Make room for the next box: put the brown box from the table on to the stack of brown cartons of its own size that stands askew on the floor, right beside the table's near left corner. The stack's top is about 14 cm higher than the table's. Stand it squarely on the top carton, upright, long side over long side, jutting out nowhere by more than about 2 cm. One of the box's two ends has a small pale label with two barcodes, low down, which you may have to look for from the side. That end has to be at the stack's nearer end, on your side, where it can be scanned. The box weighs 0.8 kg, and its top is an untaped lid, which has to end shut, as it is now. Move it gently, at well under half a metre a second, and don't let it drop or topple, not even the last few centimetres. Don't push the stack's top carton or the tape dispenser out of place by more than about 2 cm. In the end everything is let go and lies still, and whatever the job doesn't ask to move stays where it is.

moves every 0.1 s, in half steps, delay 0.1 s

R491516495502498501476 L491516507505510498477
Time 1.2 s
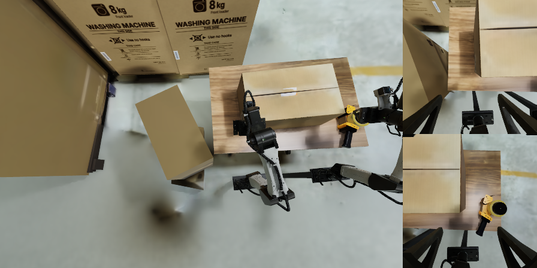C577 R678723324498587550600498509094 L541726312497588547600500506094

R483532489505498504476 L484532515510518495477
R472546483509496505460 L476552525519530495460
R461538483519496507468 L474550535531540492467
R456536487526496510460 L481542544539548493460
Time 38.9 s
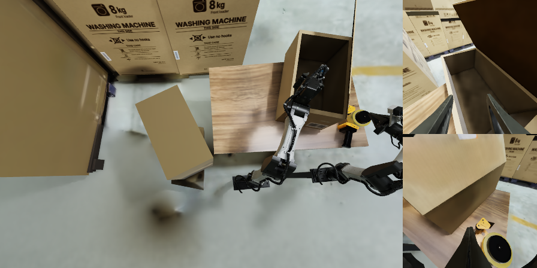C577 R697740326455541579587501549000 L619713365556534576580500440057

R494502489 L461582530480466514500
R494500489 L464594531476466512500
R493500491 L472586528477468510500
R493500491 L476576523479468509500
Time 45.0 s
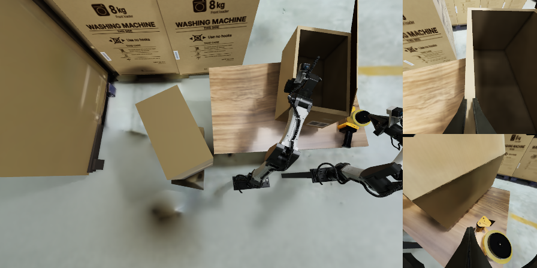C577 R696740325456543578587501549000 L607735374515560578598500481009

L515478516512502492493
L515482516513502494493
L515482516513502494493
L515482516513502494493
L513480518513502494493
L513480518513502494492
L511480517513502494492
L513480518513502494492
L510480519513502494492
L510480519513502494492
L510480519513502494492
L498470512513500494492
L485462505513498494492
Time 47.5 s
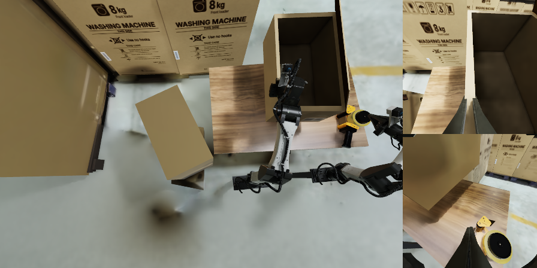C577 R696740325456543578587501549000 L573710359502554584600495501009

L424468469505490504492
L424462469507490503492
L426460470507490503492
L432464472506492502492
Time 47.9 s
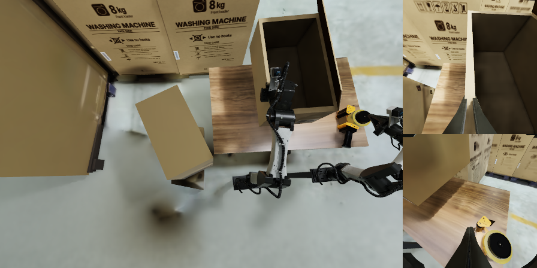C577 R696740325456543578587501549000 L562706354496553584600496508009

L430468471503492503492
L426468470502492505492
L430464469505492504492
L429456467507492505492
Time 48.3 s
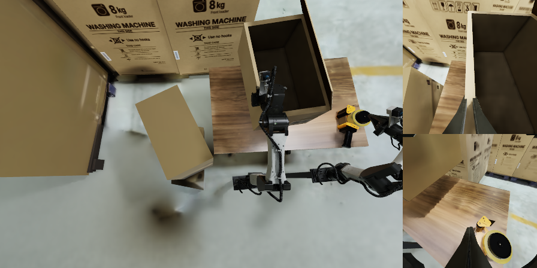C577 R696740325456543578587501549000 L549705348489556582599496515009

L428452464509494505492
L433450468509496504492
L433454468507496503492
L435460469505496504492
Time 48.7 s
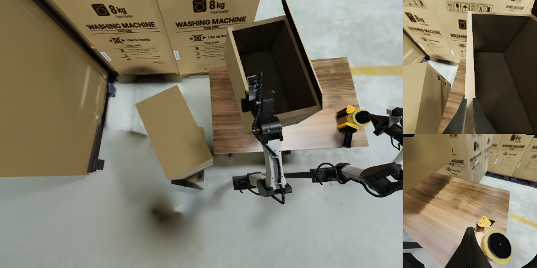C577 R696740325456543578587501549000 L535699340481555582597497525009

L439470470503498503492
L437478468501498503492
L436484467499498502492
L439488468497500501492
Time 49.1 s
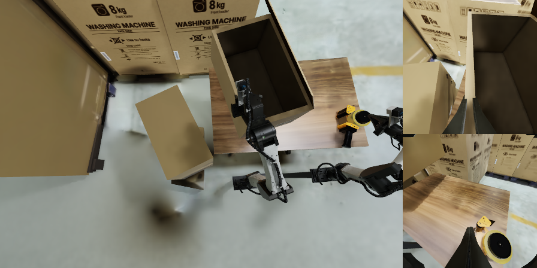C577 R696740325456543578587501549000 L524696334475554580595497531009

L439488468497500501492
L439492470498500499492
L442500478496502499492
L437510480495502496492
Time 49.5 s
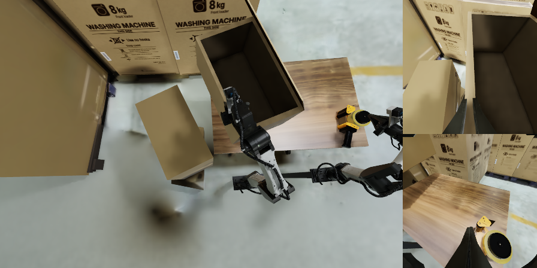C577 R696740325456543578587501549000 L512691325468553578592498539009

L434518481494502493492
L434526488491504490492
L426534491489502489492
L423540494490504488492
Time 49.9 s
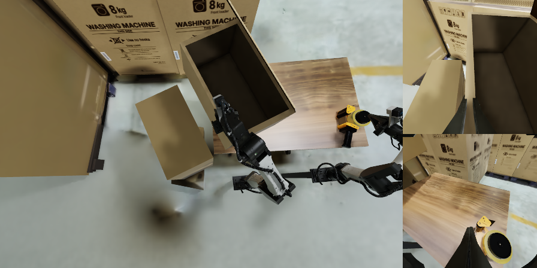C577 R696740325456543578587501549000 L502688317461551576589500546009

L425548495490504486492
L423554490490504486492
L423556490493504485492
L428556492493506485492
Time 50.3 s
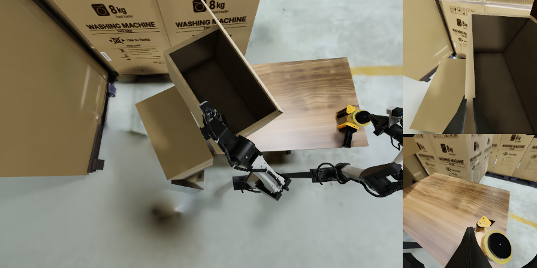C577 R696740325456543578587501549000 L488689309454553572584501554009

L426560493495506485492
L423562494497506486492
L425562495498506484492
L418568496499506485492
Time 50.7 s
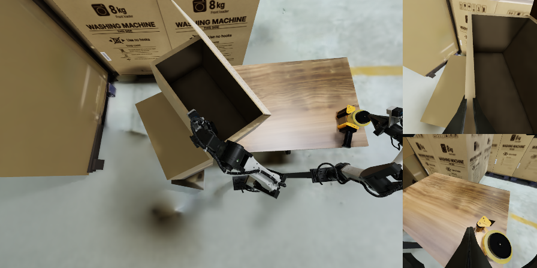C577 R696740325456543579587501549000 L479691303450554568581502559009

L410574495499506485492
L412574496501506485492
L409576493502506484492
L407580492503506482492
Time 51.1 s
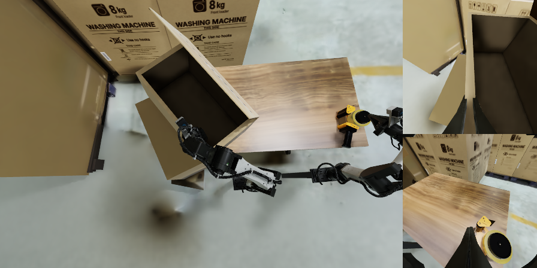C577 R696740325456543579587501549000 L466694296444553564576503565009

L412584494502506479492
L411580492501506481492
L416568489502506484492
L436552495503508486492
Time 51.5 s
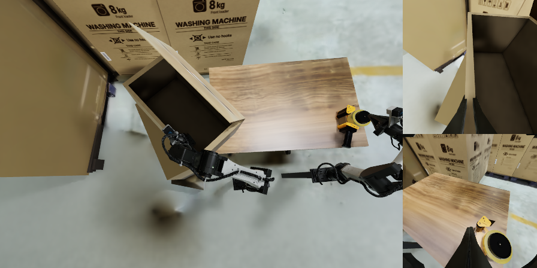C577 R696740325456543579587501549000 L455700291442556560572501569009

L447542499507510488492
L456536503507512488492
L468538511508514486492
L478556517506516483492
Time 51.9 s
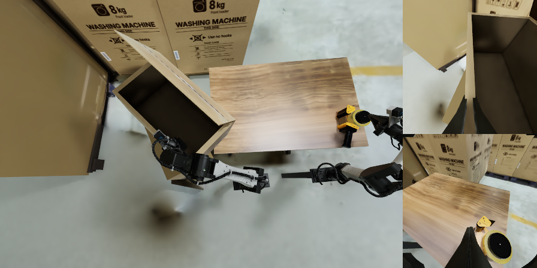C577 R696740325456543579587501549000 L447699287438553557569504572009

L488576521503516480492
L491586524504518478492
L496588522502518479492
L504576519499516480492
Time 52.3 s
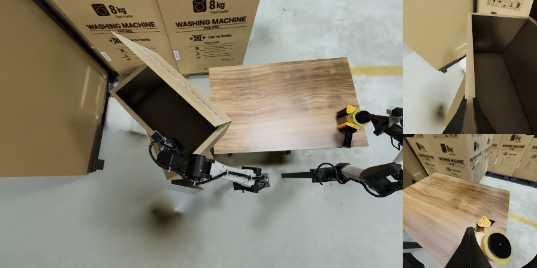C577 R696740325456543579587501549000 L445704287440555557570502572009

L508560518499516485492
L511550517498514489492
L511556517494514487492
L514556514493514485492
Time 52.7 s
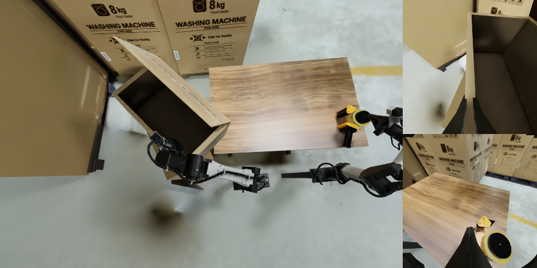C577 R696740325456543579587501549000 L445706288440556557570502571009

L511556511493514485492
L511556511493512485492
L513556511493512485492
L511556511493512485492
L511556511493512485492
L511554511493512485492
L514552509493512485492
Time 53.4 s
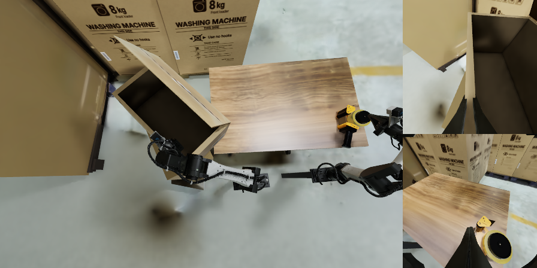C577 R696740325456543579587501549000 L444707288440555558571503570009

L514550508494510483492
L515548506494508483492
L513544505496506483492
L512540502496504483492
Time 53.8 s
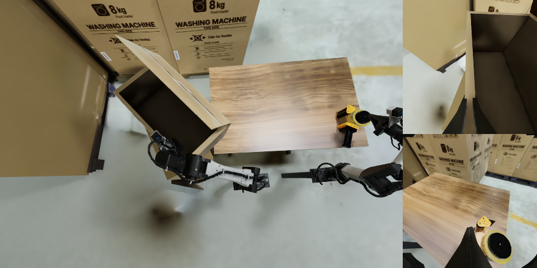C577 R696740325456543579587501549000 L445708289442556559573503568009

L512536502496502483492
L510530502497502486492
L508526501496500488492
L506522500497500490492
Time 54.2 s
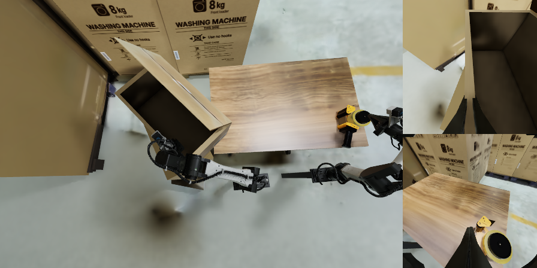C577 R696740325456543579587501549000 L446710289444558560574502568009

L504520501497500490492
L502520501497500492492
L502518501498500493492
L502514501498500493492
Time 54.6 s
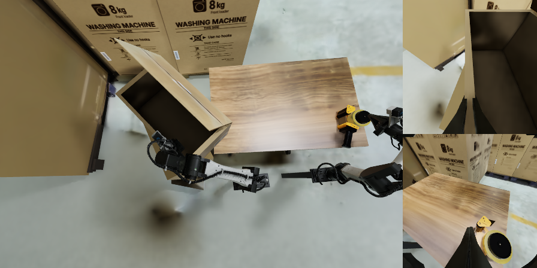C577 R696740325456543579587501549000 L446711289445558559574501568009

L502514501498500495492
L502512501
L502510501
L502508501
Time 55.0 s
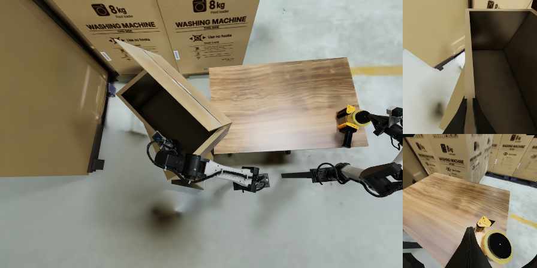C577 R696740325456543579587501549000 L446712289445559559573500568009

L502506501
L502506501
L502504501
L502504501
L502504501
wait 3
L501490503504502500492
L501478503511502500492
L501466503513506501492
L503456503515510501492
L506456502515514501492
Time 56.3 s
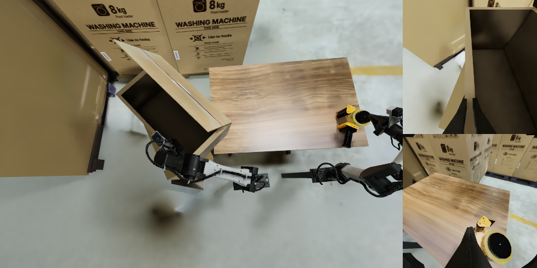C577 R696740325456543579587501549000 L445712289447560560574498567009

L511458498514516503492
L513466494512512502492
L512474492511508504492
L508482490509504505492
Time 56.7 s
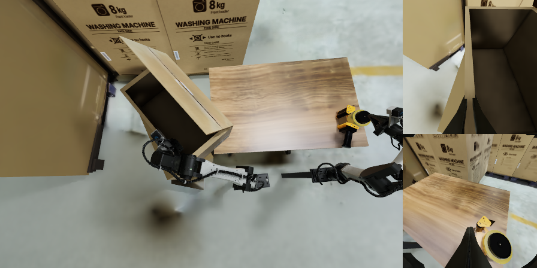C577 R696740325456543579587501549000 L446712290453561564579498561009

L504488489507502505492
L505488487505498504492
L503494486503498503492
L503498486500498504492
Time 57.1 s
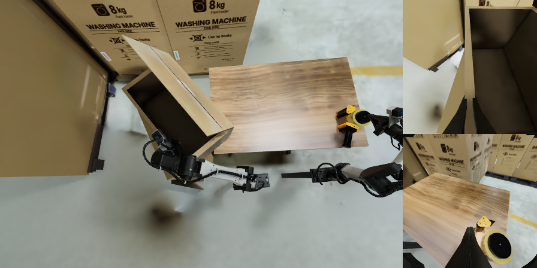C577 R696740325456543579587501549000 L446713291453560564580498560009

L503500486
L501502485499498504492
L501506487
L501506487
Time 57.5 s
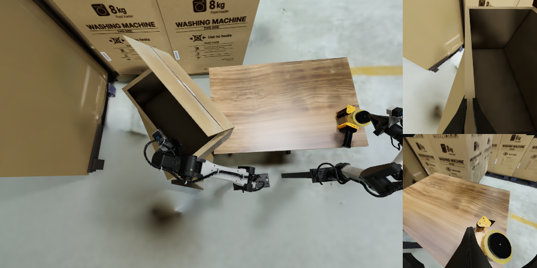C577 R696740325456543579587501549000 L447713290453560564580498560009

L501506487
L499504487
L499504487
L499504487
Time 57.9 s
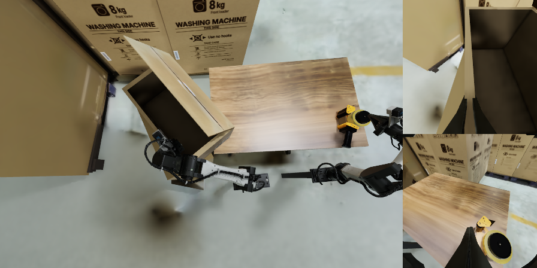C577 R696740325456543579587501549000 L447713291452560565580498560009

L499504487
L499504487
L499504487
L496502488
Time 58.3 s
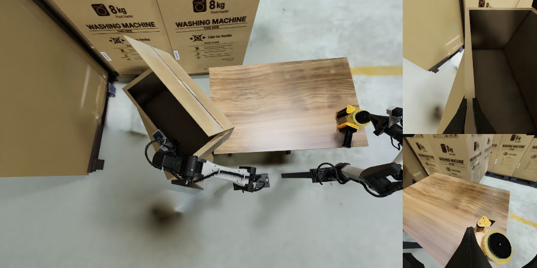C577 R696740325456543579587501549000 L447713291452559565580499560009

L496502488
L496502488
L496504488
L496504488
L498504489
L497504490
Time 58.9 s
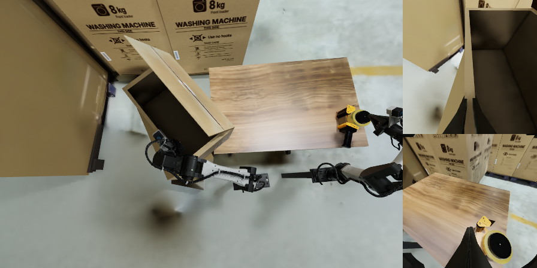C577 R696740325456543579587501549000 L447713291452559565580499560009

L497502490
L497502490
L497504490
L498502493
L498502493
L498504493
L498502493
L498504493
L498502493
L500502494
L500502494
L500502496
L500502496
L500502496
L500502496
L500502496
L500502496
L500502496
hold
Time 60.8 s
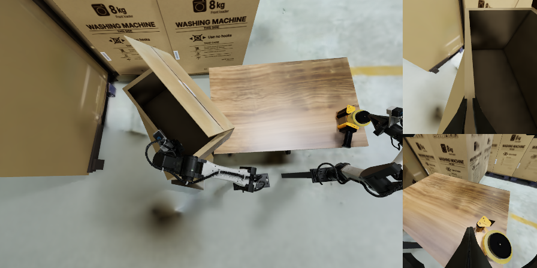C577 R696740325456543579587501549000 L447713290452559565580499560009

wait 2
L494500493
L488498491498496499492
L485498488
L480500486498494499492
L475500488500492500492
L471500487500492500492
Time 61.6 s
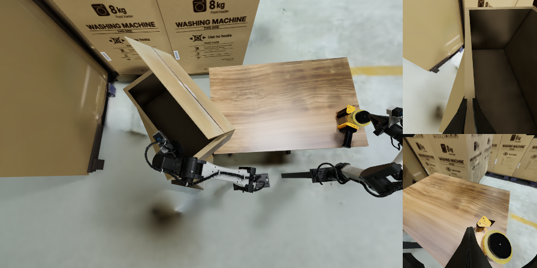C577 R696740325456543579587501549000 L447712289453560565581500559009

L465502485500490500492
L467502485500490500492
L468502488500490500492
L470502489500488500492
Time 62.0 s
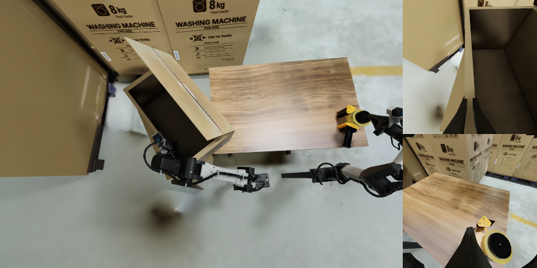C577 R696740325456543579587501549000 L447712288453560565581499559009

L470502489502488501492
L472500489501488503492
L471502491501488503492
L471502491502488501493
L475502493502490501493
L477502493502490501493
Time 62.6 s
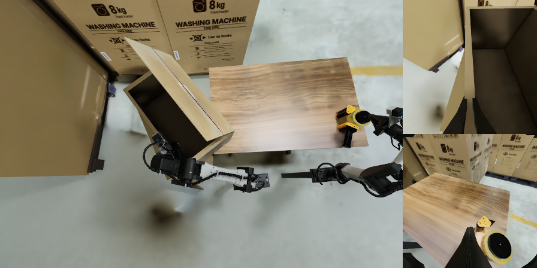C577 R696740325456543579587501549000 L446713288453560565581499559008

L479500494501492503493
L479500494499492502493
L481500495499492502492
L482500495499494502492
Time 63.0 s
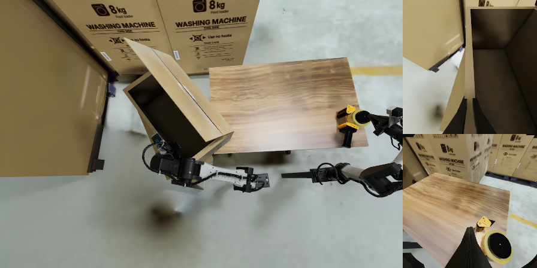C577 R696740325456543579587501549000 L445713288453560565580498560008

L487500495499494502493
L489500496499494502493
L489500496
L491500496
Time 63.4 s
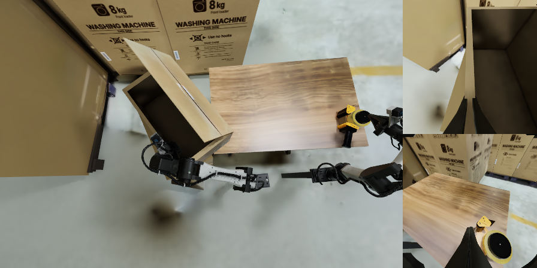C577 R696740325456543579587501549000 L445713288452560564580499560008

L493500497
L494500498
L494500498
hold
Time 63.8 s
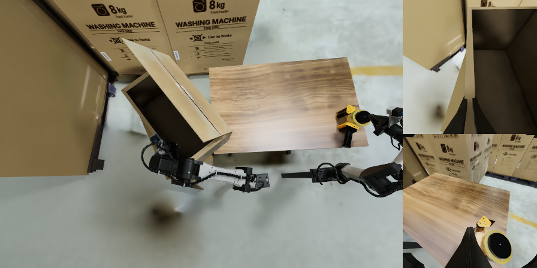C577 R696740325456543579587501549000 L444713287451560563579499562008

hold
hold
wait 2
L502498501500500500540
L502498501500500500540
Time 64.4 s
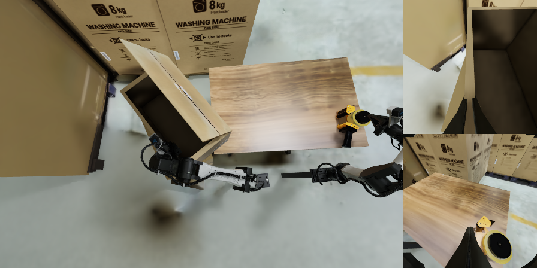C577 R696740325456543579587501549000 L443713287450560562577499564020

L507498503500504500540
L521494517502512501522
L523492519504514501515
L526492523504516500505
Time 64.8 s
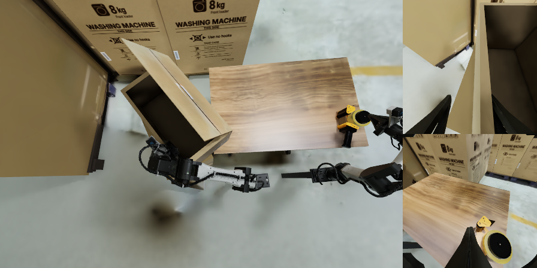C577 R696740325456543579587501549000 L440714284446561557573501568068

L524492522504516500500
L524490522504516500500
L521490519504512500500
L524490492504494500500
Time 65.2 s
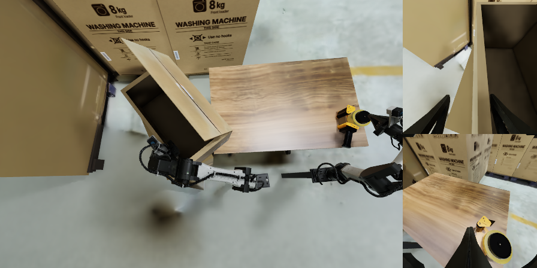C577 R696740325456543579587501549000 L442715285449561560576500565068

L530490466504478501500
L536488445504464501500
L539488431500454500500
L526492416498446499500
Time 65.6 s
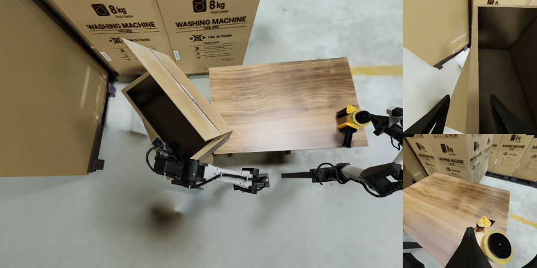C577 R696740325456543579587501549000 L448714282445560558572499569068

L516494408498440499500
L497494419499450502500
L481492433499462502500
L459492444499474504500
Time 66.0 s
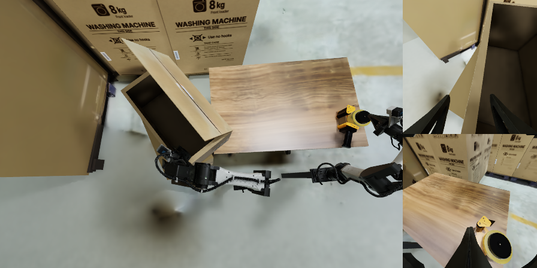C577 R696740325456543579587501549000 L451714275437561548559498580068

L445490447498478506500
L436490450498482506500
L432490455498484506500
L428492453497486507500
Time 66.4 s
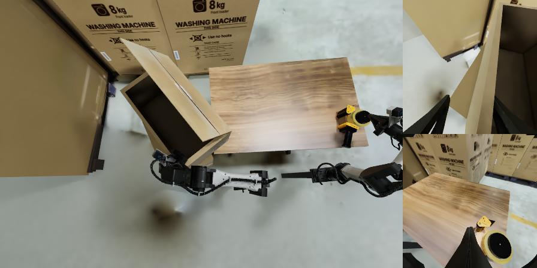C577 R696740325456543579587501549000 L445714271436561547557496582068

L425494450495486507500
L425492450495486509500
L427492451495484509500
L442492456495484509500
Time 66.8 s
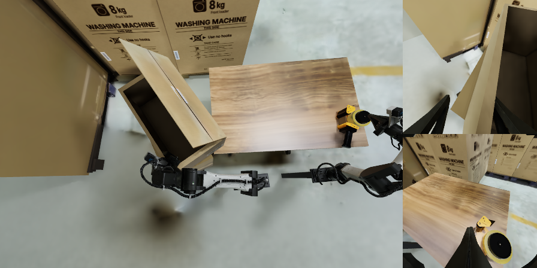C577 R696740325456543579587501549000 L438714269437561548557495582068

L445492458495484509500
L447492458495484509500
L445492458495484509500
L452492458495484509500
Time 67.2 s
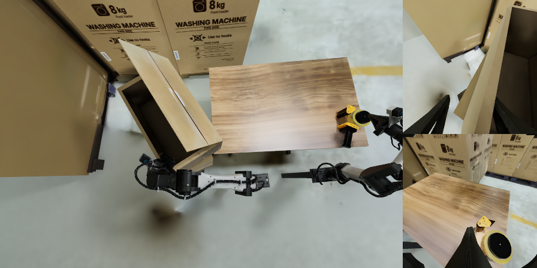C577 R696740325456543579587501549000 L434714268436561548557495582068

L454492459495484509500
L454492459496486509500
L453492461496486509500
L453494461496484509500
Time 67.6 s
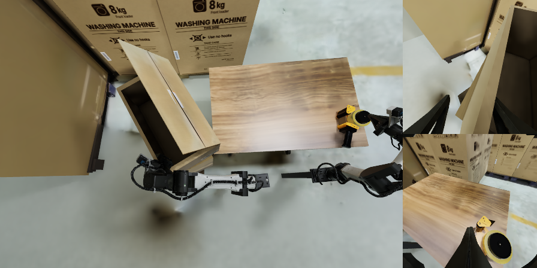C577 R696740325456543579587501549000 L432714267437560548557495582068

L455492461495484509500
L461492462495484509500
L463494462495484509500
L469492463495484509500
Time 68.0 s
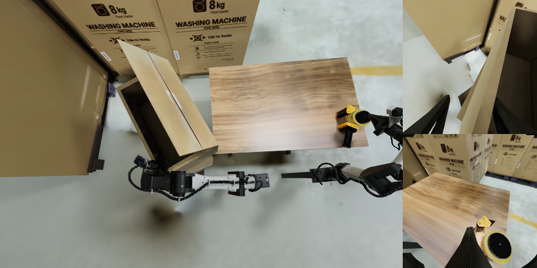C577 R696740325456543579587501549000 L430714267437560548557495582068

L469492463495484509500
L469492463495484509500
L469492463494484510500
L470492465495486509500
L472492466495486509500
L475492469495486509500
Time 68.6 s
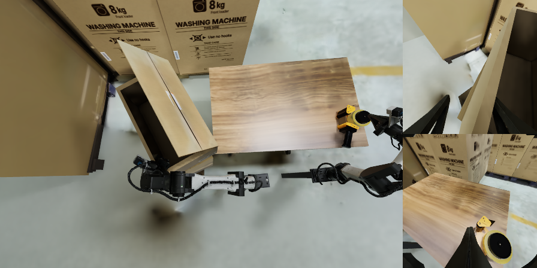C577 R696740325456543579587501549000 L429714266435560548557496582069

L482494474495488507500
L489496483497492503500
L496498494
hold
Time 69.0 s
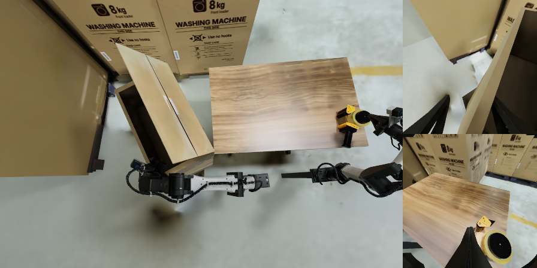C577 R696740325456543579587501549000 L426713262431559542552499586069

L505498504
L505498504
L504498506
L505498504
L507498505
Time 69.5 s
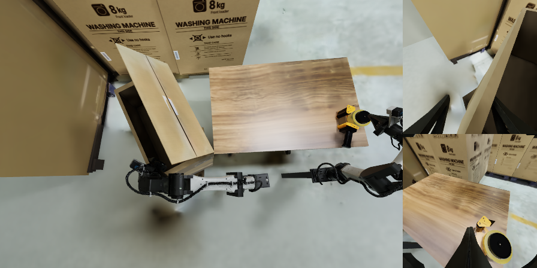C577 R696740325456543579587501549000 L425713262431559542551500586069

L508498507
L507498505
L507498505
L518478503507504509500
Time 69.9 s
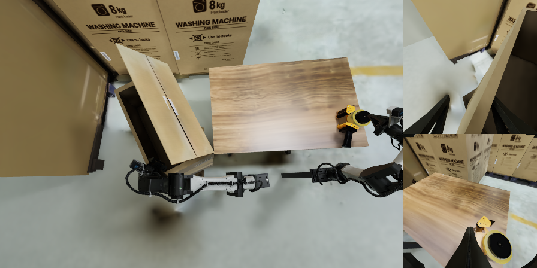C577 R696740325456543579587501549000 L426713262431559542551500586069

L530458501512508520500
L552432488520510531500
L571404476526512538500
L580396471524512537469
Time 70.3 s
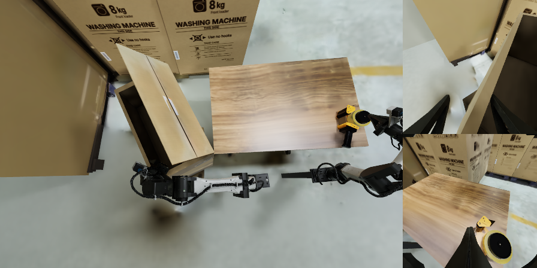C577 R696740325456543579587501549000 L430711256426552542549499587069

L583396485519516535469
L584404500515520534484
L568434519512522524500
L574444524511522517472
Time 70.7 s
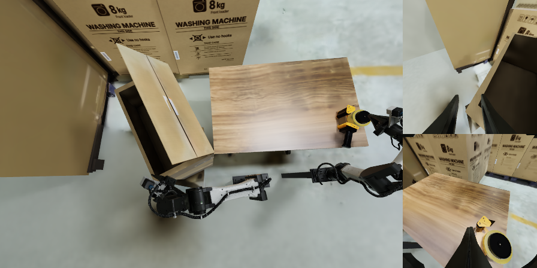C577 R696740325456543579587501549000 L438699246418539542546502589038

L581446523508522514472
L596444513508520514485
L584454521506520511500
L590460532505522508490
